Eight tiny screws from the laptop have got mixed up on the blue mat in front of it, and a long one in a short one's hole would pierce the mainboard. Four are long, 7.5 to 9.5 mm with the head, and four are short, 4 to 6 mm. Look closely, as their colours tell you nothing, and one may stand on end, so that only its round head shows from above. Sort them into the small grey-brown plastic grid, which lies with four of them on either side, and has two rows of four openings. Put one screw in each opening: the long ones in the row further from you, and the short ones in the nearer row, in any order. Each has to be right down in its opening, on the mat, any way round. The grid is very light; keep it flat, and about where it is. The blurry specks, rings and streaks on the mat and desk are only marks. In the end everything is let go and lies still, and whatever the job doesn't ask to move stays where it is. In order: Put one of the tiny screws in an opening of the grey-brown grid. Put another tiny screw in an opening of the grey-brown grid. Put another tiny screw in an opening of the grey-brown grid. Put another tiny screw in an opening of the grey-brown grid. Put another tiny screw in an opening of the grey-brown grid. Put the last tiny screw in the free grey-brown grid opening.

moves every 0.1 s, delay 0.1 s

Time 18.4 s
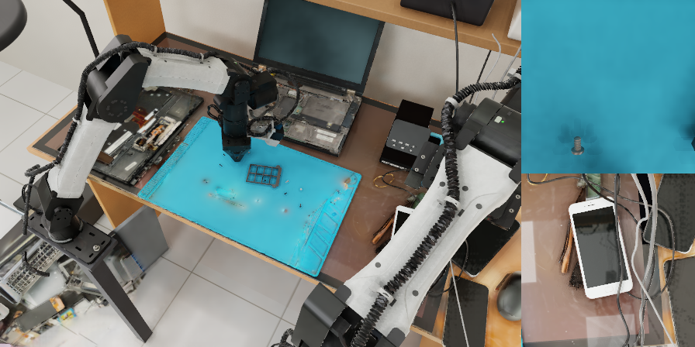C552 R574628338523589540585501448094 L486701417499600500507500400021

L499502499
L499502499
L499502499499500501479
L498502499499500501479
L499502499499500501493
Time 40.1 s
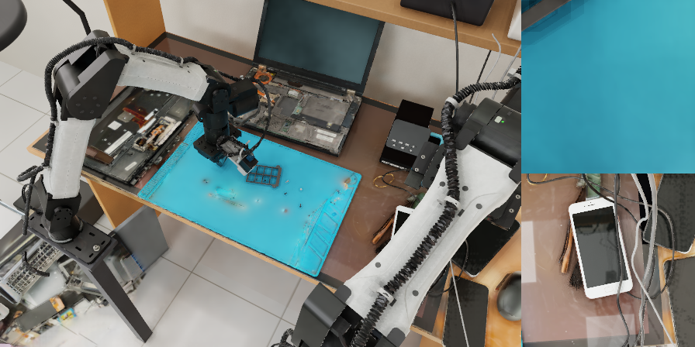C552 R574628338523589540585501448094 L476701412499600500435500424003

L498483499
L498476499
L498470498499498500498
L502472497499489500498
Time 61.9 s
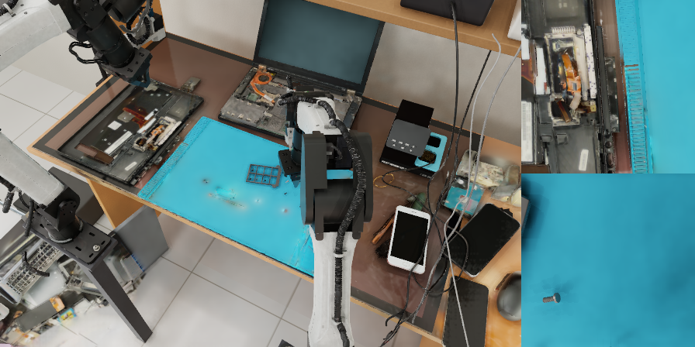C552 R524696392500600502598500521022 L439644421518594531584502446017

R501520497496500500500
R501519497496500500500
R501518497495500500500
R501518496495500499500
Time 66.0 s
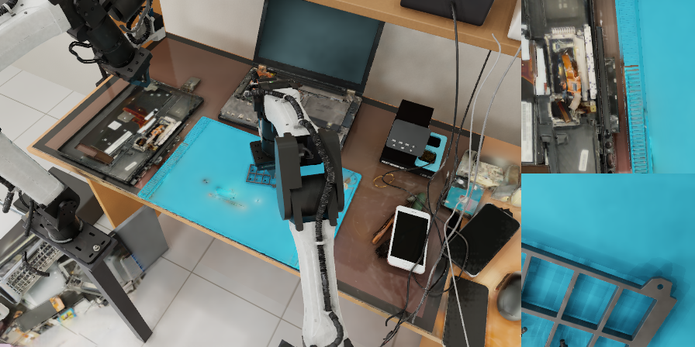C552 R508697399500600499598500521003 L439644421518593531584502446017

R498499500
hold
hold
hold
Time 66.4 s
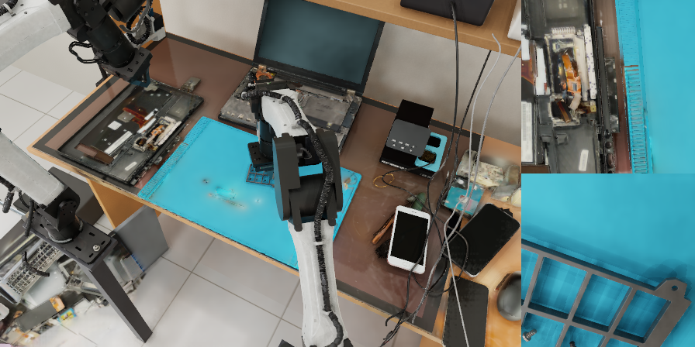C552 R507697398500600499598500521003 L439644421518593531584502446017

R501499501500500500520
R501499500500500500520
R501499500500500500514
hold
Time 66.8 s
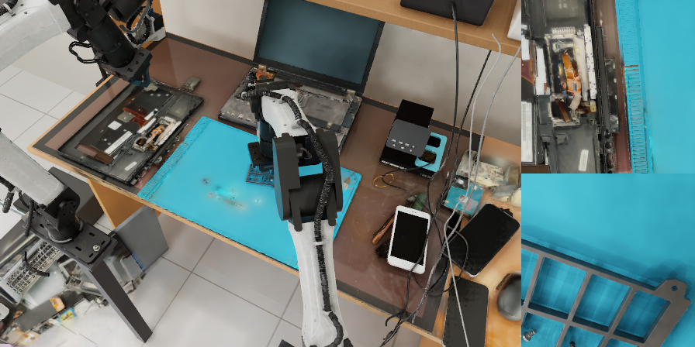C552 R507697398500600499598500521021 L439644421518593531584502446017

R501488501501500501500
R500477502502500501500
R501468502503501501500
R501460502504502501500
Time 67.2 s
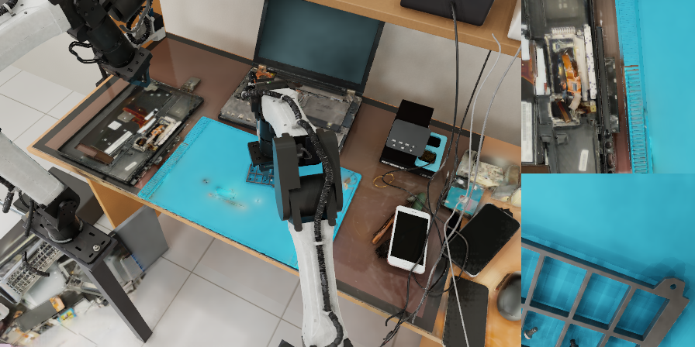C552 R507696399500600499598500521021 L439644421518593531584502446017

R505467494503515501500
R510472487502528501500
R515479480501546502500
R518483478502559502500
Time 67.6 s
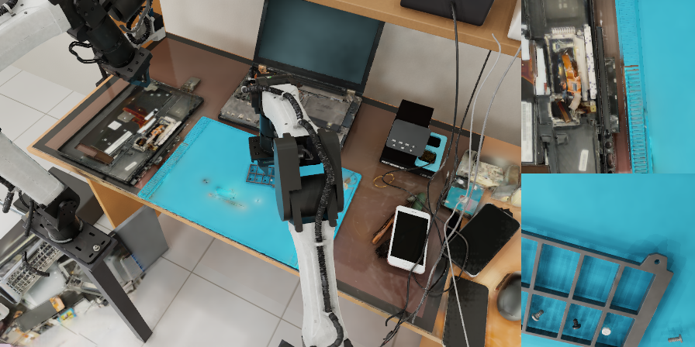C552 R507693397501600498600500507021 L439644421518593531584502446017

R520485483504566501500
R519487489506569501500
R513485497507559501500
R509483500507549501500
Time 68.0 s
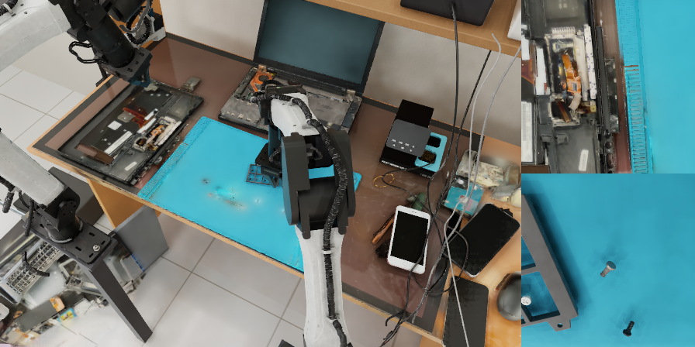C552 R513695389501600494587496451021 L439644421518593531584502446017

R505481505508532501500
R504480504507520501500
R504480504506511501500
R504480504506506501500
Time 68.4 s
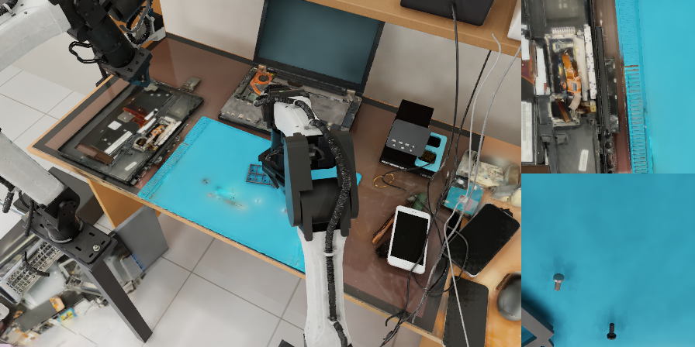C552 R513696388501600496568496427021 L439644421518593531584502446017

R504480503505504501500
R504479503505503501500
R504482502505502501500
R503487501503501501500
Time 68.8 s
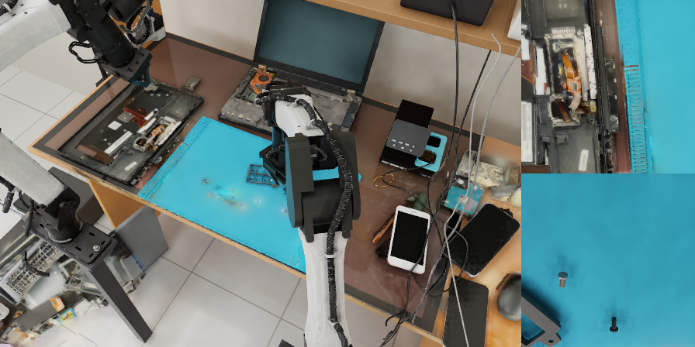C552 R514693389500600499565499424021 L439644421518593531584502446017

R501496499
R499502499
R499504499
R499504499
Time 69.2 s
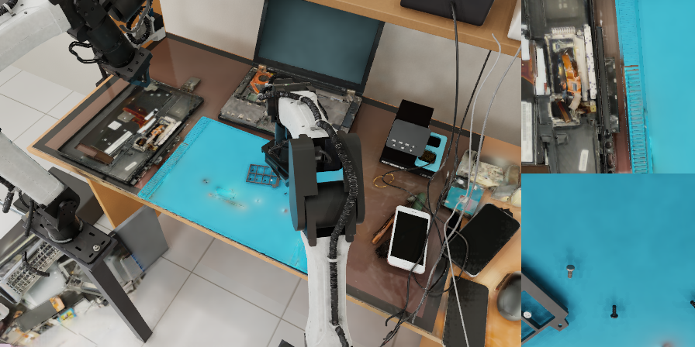C552 R515689390500600502564502423021 L439644421518593531584502446017

R499504499
R499504499
R499504499
R499504499
R499503499
R500503499
R500503499
R500503499
R500503499
R500503499
R500503499
R500503499
R500502499
hold
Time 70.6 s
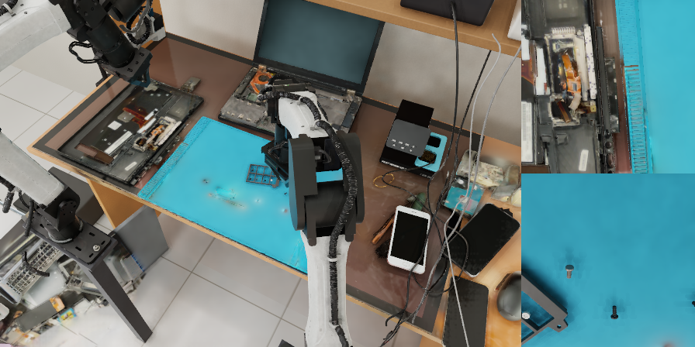C552 R515690390499600501564501423021 L439644421518593531584502446017

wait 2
R500510499
R500520499499499500500
R500525499499498500500
R500525502500497500500
R499519505
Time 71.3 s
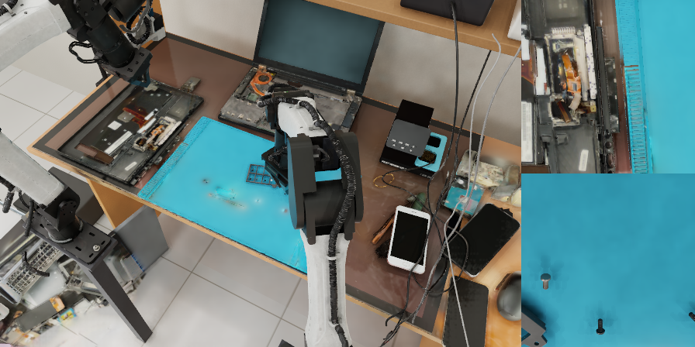C552 R515695387500600497565498424021 L439644421518594531584502446017

R499514507503499500500
R499510507503499500500
R499509506
R500507504
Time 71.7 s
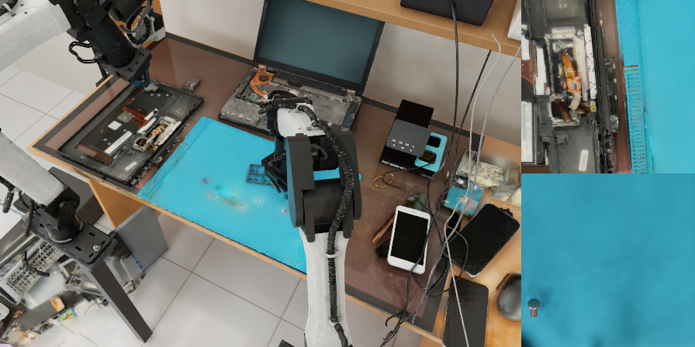C552 R515699388500600497565498424021 L439644421518594531584502446017

R500505504
R500504504
R499503504
R500503504
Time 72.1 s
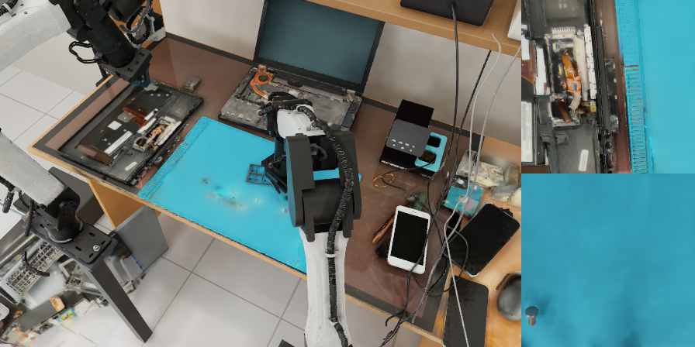C552 R515700388500600497566498425021 L439644421518594531584502446017

R500503504
R500502503
R500501502
hold
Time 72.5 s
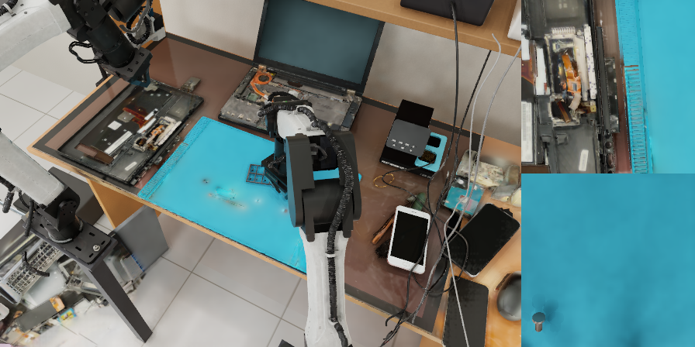C552 R515701388500600499566499425021 L439644421518594531584502446017

hold
hold
R500500501500500500478
R500500501500500500478
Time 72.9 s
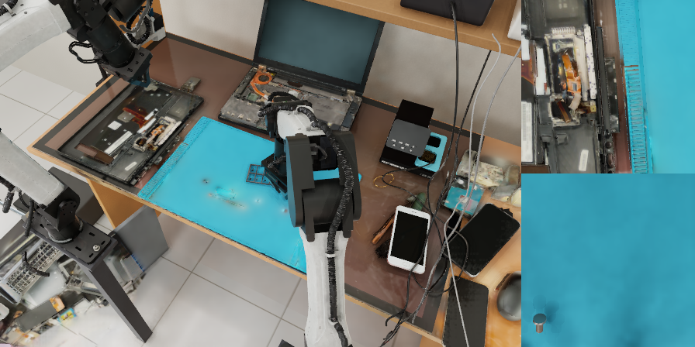C552 R515701389500600499566499425014 L439644421518594531584502446017

R500500499500500500493
hold
R500491499
R500482499
R498475502500499500498
R497468504500497500498
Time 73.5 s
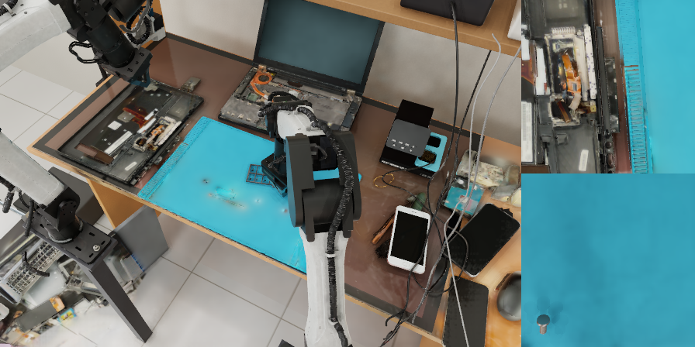C552 R515700389500600499566499425003 L439644421518594531584502446017

R486469518503488500498
R477478526504479500498
R467488532504469499498
R460496532504463498498
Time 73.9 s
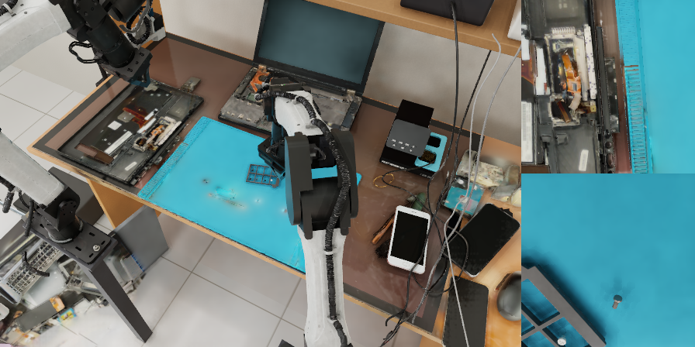C552 R511693397499600505574504433003 L439644421518594531584502446017

R465499524503464498498
R473498517503468498498
R487500507502478498498
R494503502501487499498
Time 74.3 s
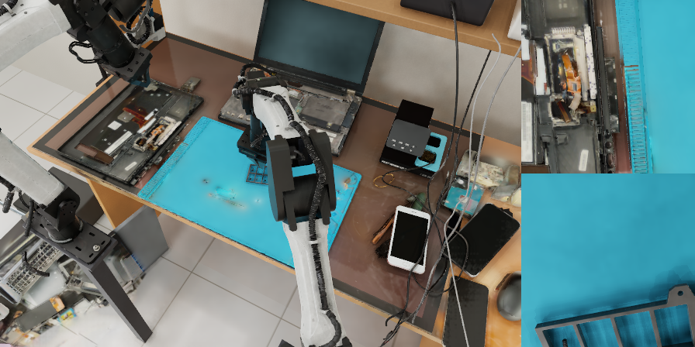C552 R501695406498600509592506461003 L439644421518594531584502446017

R497505500500493499498
R497507500500496500498
R496504501
R496503501
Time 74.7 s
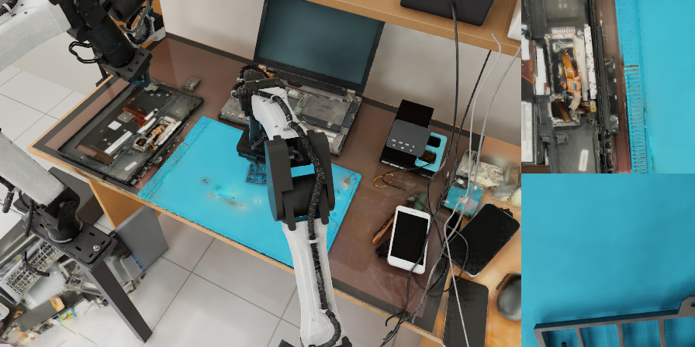C552 R501697405498600507594504468003 L439644421518594531584502446017

R496501502
R496500502
R496500502
R496499502
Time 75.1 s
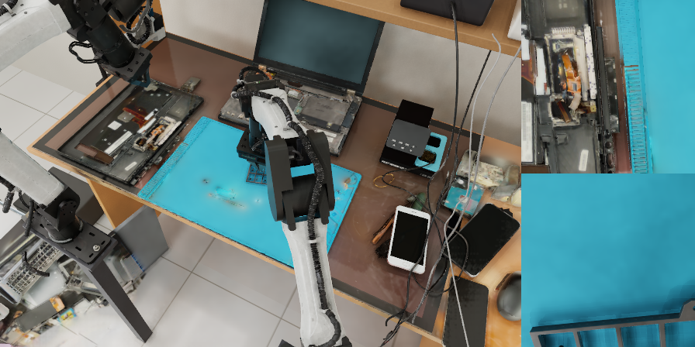C552 R501697405498600507595504468003 L439644421518594531584502446017

R496499502
R497499501
R497499501
R497499501
R498499501
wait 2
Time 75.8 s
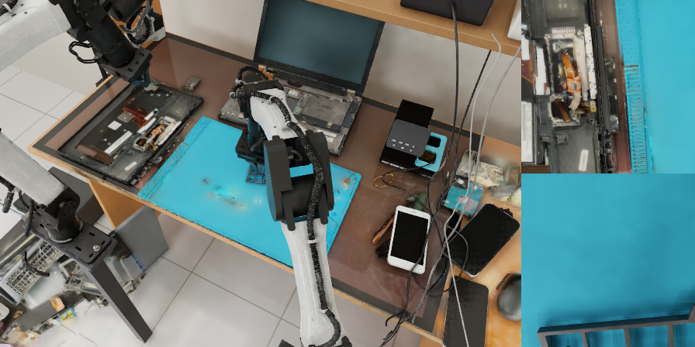C552 R500698405498600508595504469003 L439644421518594531584502446017

hold
R500499501501500500514
R500498501501500500512
R500498501500500500508
hold
R500486501501500500500
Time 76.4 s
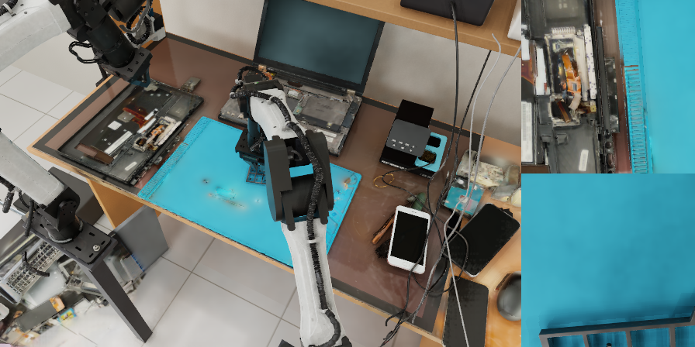C552 R500698406498600508595505469014 L439644421518594531584502446017

R499474502503500500500
R502466500503502501500
R506463496502505501500
R521471488498519501500
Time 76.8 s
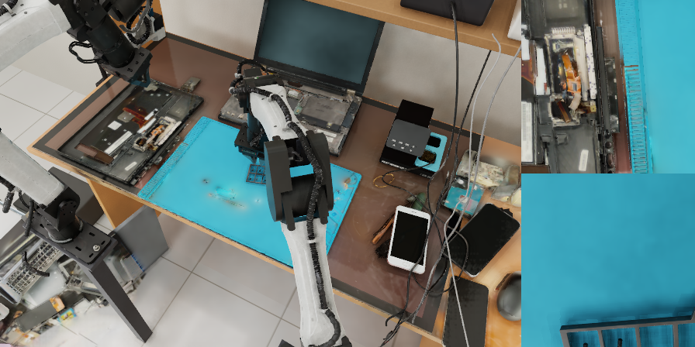C552 R499694408497599511595506469014 L439644421518594531584502446017

R535477483496533501500
R545482478494547502500
R554486474493556501500
R546486477494552501500
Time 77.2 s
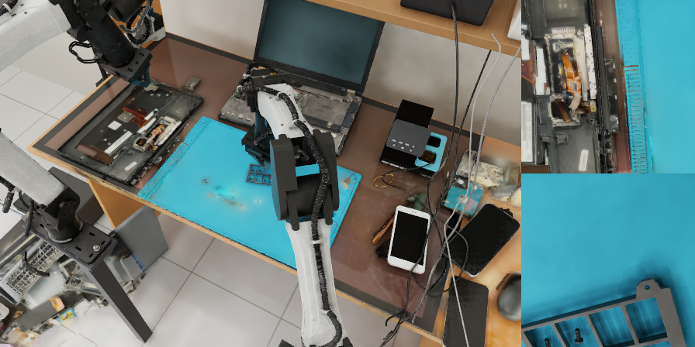C552 R506694404498600506583504445014 L439644421518594531584502446017

R533486481495545501500
R517482487497530500500
R510481489499519500500
R506480490499511500500
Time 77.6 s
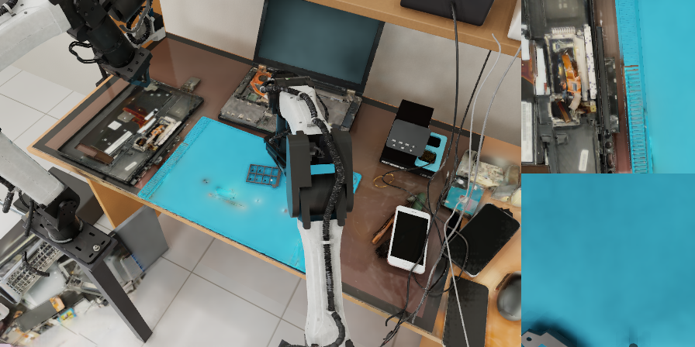C552 R516696401499600501557501418014 L439644421518594531584502446017

R506480491500508500500
R505480491500506500500
R505480491500505500500
R504482492500504500500
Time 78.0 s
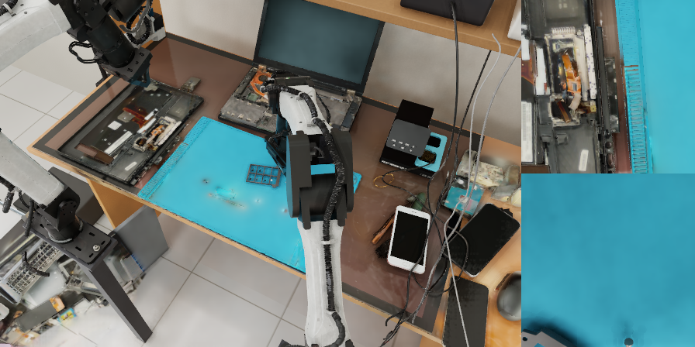C552 R516695400500600500552501415014 L439644421518594531584502446017

R504487494
R503496496
R503503497
R503505498
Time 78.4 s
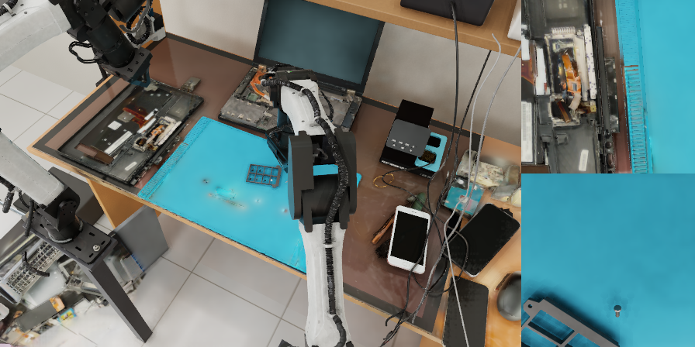C552 R516689399499600502550502413014 L439644421518594531584502446017

R502504500
R501503501
R500502501
R500502501
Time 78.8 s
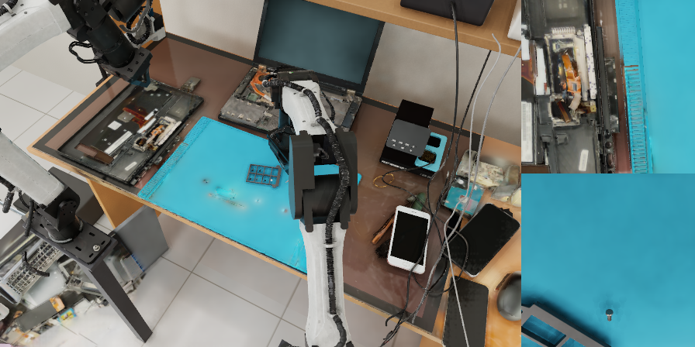C552 R517690398500600500549501413014 L439644421518594531584502446017

R500502501
R500502501
R500502501
R500502501
R500502501
R500502501
R500502501
R500502501
R500502501
R500502501
R500512501
R500522501499499500500
R500527501
R500526503500498500500
R500524504
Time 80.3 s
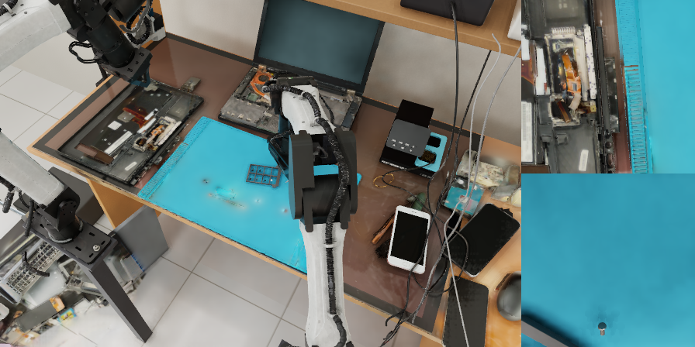C552 R517694398500600499550500413014 L439644421518594531584502446017

R500522503
R500520503
R500518503
R500515503
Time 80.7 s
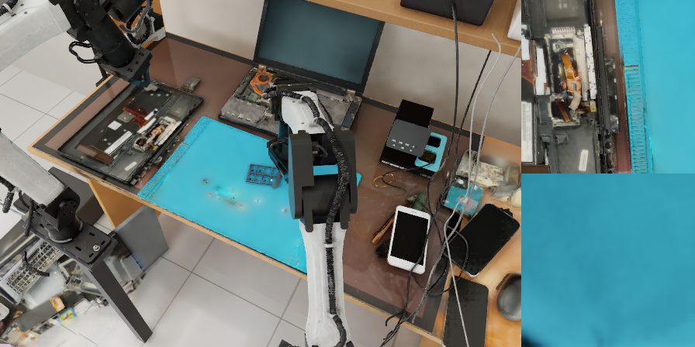C552 R517698398500600500550500414014 L439644421518594531584502446017

R500513502
R500512500
R500512500
R500510499
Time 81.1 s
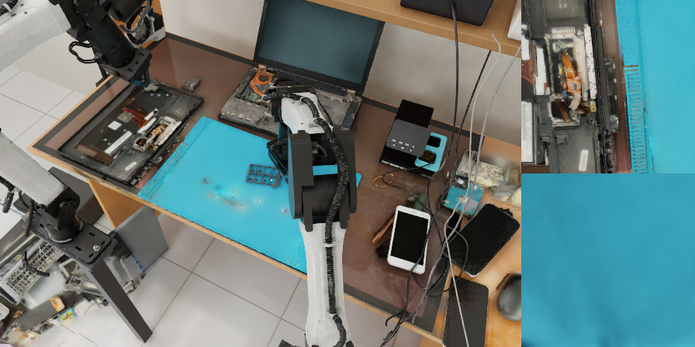C552 R517699398499600501551501414014 L439644421518594531584502446017

R500506500
hold
hold
R500502500499500500486
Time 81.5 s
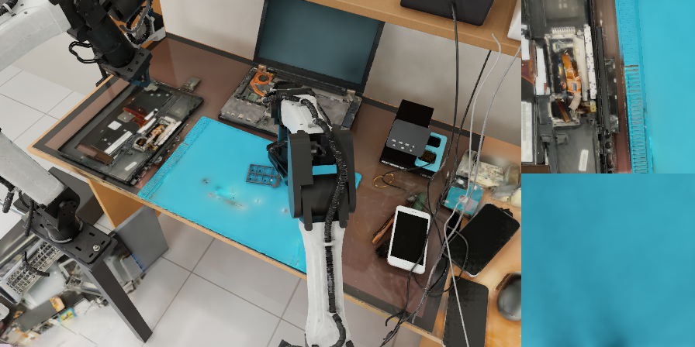C552 R517701398500600500551500414014 L439644421518594531584502446017

R500501500499500500486
hold
hold
R500493499
R500485499
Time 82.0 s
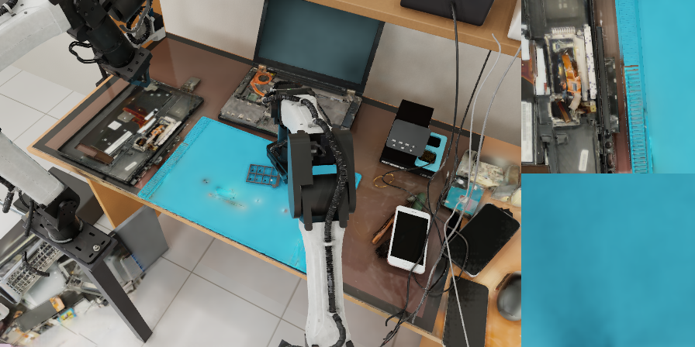C552 R517701398500600500551500414003 L439644421518594531584502446017

R499477500500499500498
R499470500500497500498
R489471506502484499498
R480476511503471499498
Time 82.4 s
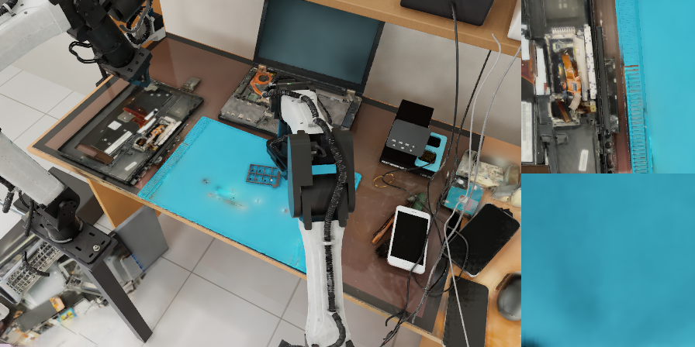C552 R517697400499600500553500415003 L439644421518594531584502446017

R470485514505457498498
R463492513505447497498
R466496509505449497498
R473497508505455498498
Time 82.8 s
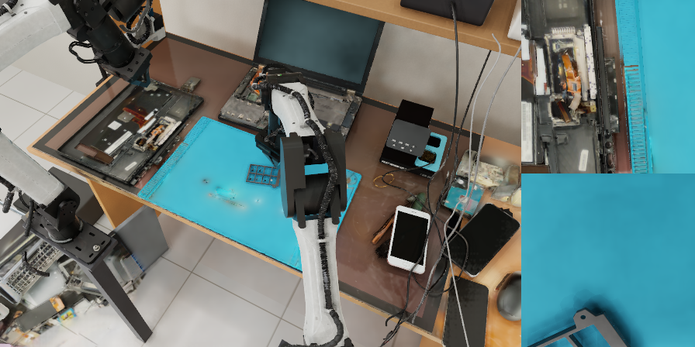C552 R510695405499600505580504440003 L439644421518594531584502446017

R485499506505471498498
R491501507505483499498
R493502507504491500498
R494503504503495500498
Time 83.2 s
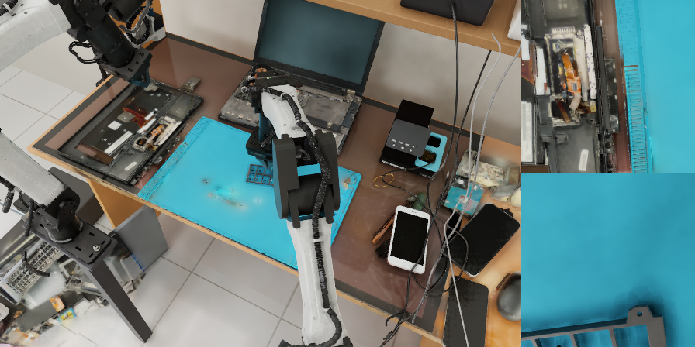C552 R506696405499600505594503465003 L439644421518594531584502446017

R494501504503497500498
R494499503503497500498
R494497503503498500498
R494496502503498500498
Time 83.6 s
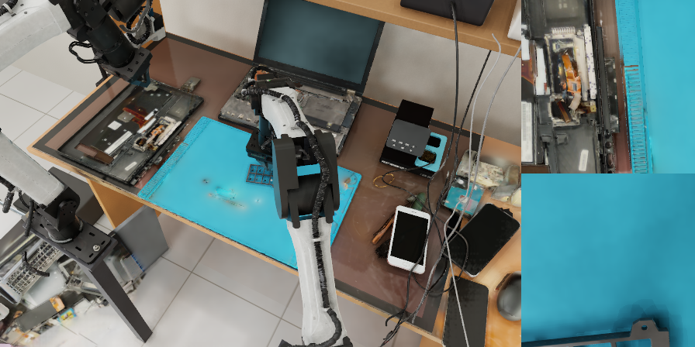C552 R506698406499600505594503467003 L439644421518594531584502446017

R494496502
R494495502
R494493503
R495493502
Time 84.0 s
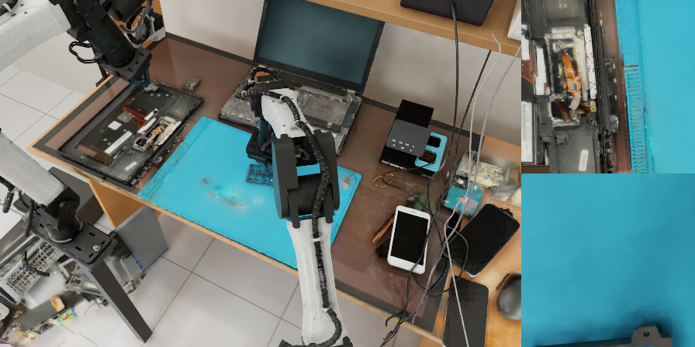C552 R506699406498600505595503468003 L439644421518594531584502446017

R496493501
R499493501
R500491502
R501491502
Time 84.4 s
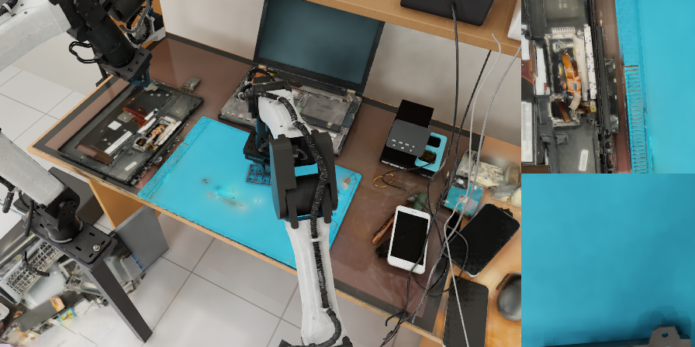C552 R504699405498600506595503469003 L439644421518594531584502446017

R501492502
R501492502
R501492502
R501492502
R501494502
R501497501
hold
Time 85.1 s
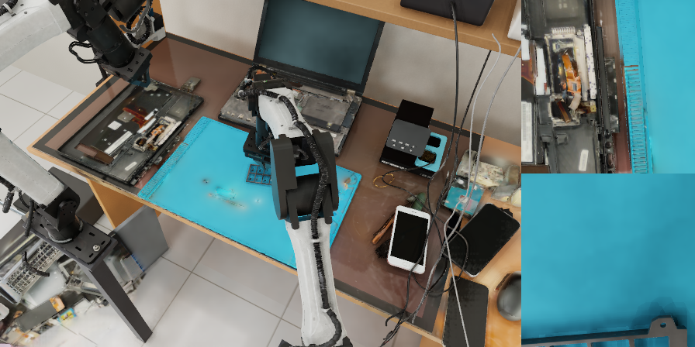C552 R504698406498600507595504469003 L439644421518594531584502446017

hold
hold
R501500501500500500520
R501500501500500500520
R501499501500500500514
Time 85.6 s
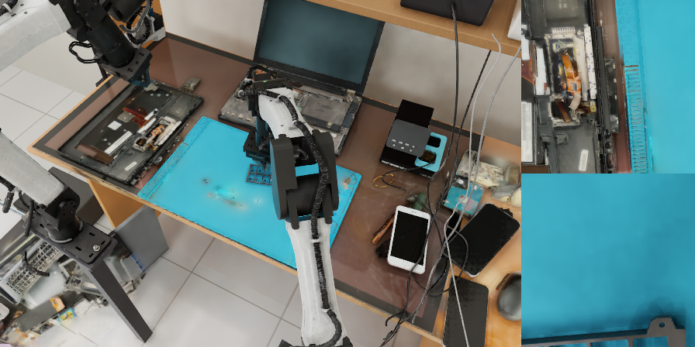C552 R504698406498600507595504469014 L439644421518594531584502446017

hold
R500487503501500500500
R500476503503500501500
R502469499
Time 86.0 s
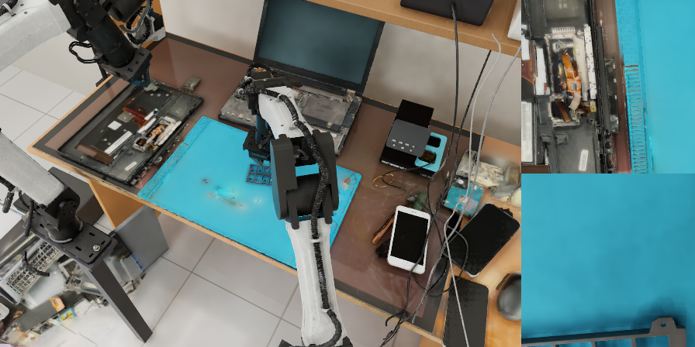C552 R504695408498600510595505469021 L439644421518594531584502446017

R505470491500499500500
R516480476498496499500
R527490463496494499500
R539503449493491498500
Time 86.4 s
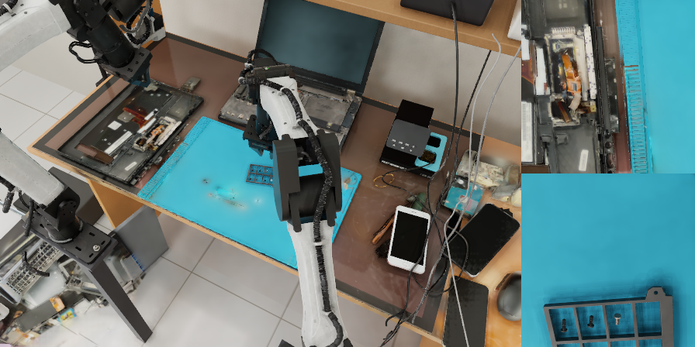C552 R505687405497599512596506472021 L439644421518594531584502446017

R545512448493489498500
R540517453494487498500
R532517457494485499500
R520513471497486499500
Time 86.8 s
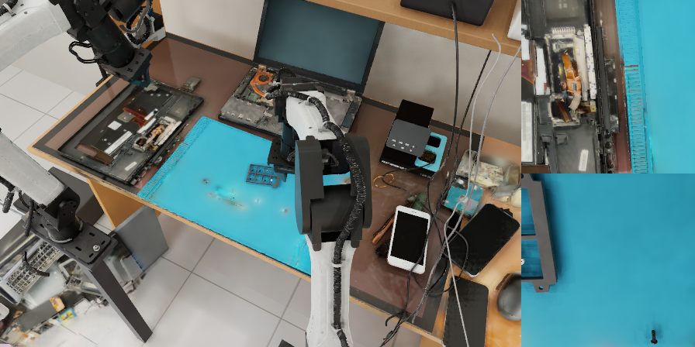C552 R519687387499600503598501480021 L439644421518594531584502446017

R513510480497489499500
R507508490499493500500
R504507494498496500500
R504507495
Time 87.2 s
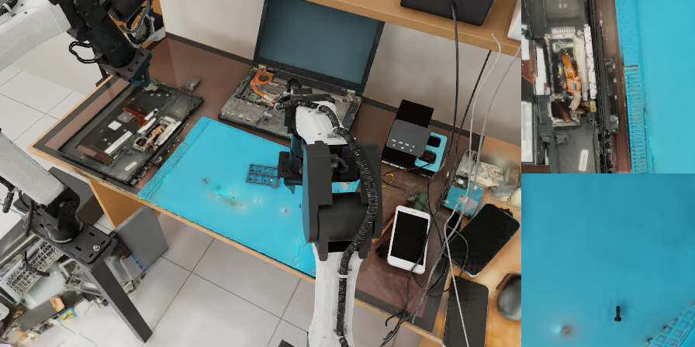C552 R522688382500600502600500491021 L439644421518594531584502446017

R504507495
R504507495
R504507495
R503507495
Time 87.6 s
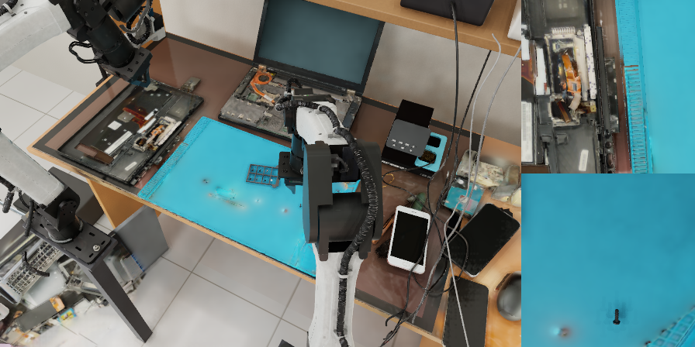C552 R523689382500600503600500492021 L439644421518594531584502446017

R501506495
R500505496
R500503498
R499502499
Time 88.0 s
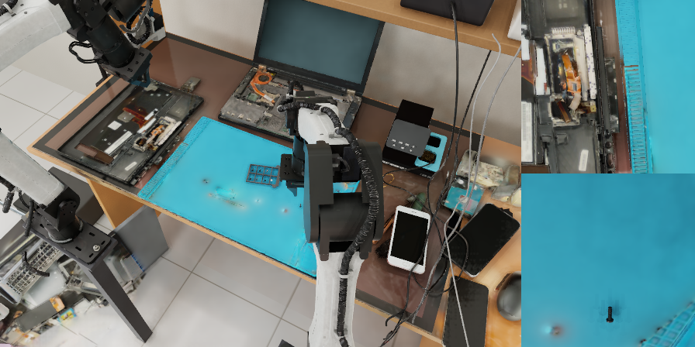C552 R523689381500600501600500492021 L439644421518594531584502446017

R499502500
R499502500
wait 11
R500511499
R500521499499501500500
R500526498
R500527499498502500500
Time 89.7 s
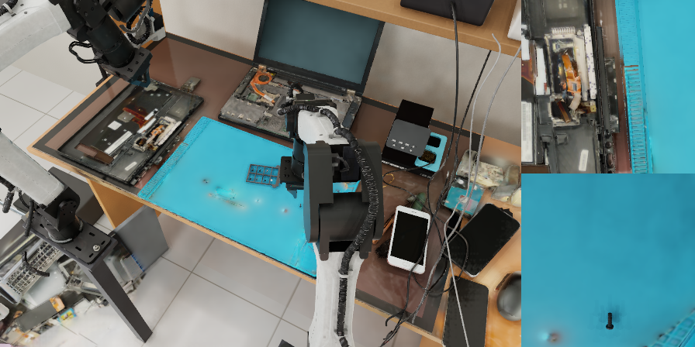C552 R523692380500600501600500492021 L439644421518594531584502446017

R500520501
R500515502
R500511501
R500510500
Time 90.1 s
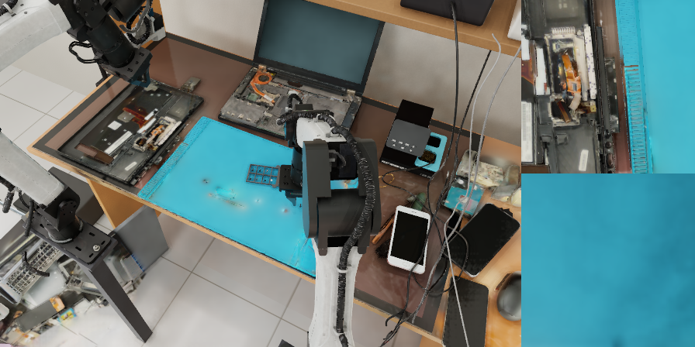C552 R523698380500600499600500492021 L439644421518594531584502446017

R500508500
R500506499
R500505499
R500504498
